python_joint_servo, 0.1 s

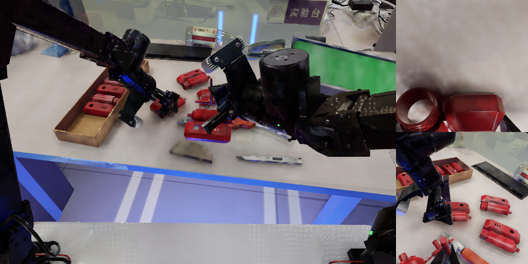R joints 50 69 31 20 12 -8, 269 -29 170, 74 60 -32, 67 -73 17, 4. L joints -20 112 70 -20 14 -162, 407 99 17, 31 -38 -87, 68 73 -7, 79. Camera -143 -15 491, 69 3 -73, 2 -100 -2
right.servo_j([0.880, 1.205, 0.544, 0.346, 0.211, -0.143])
right.gripper.move(0.004)
left.servo_j([-0.355, 1.959, 1.228, -0.353, 0.238, -2.822])
left.gripper.move(0.079)

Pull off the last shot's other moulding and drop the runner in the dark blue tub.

right.gripper.move(0.000)
left.servo_j([-0.344, 1.886, 1.228, -0.424, 0.237, -2.809])
left.gripper.move(0.080)
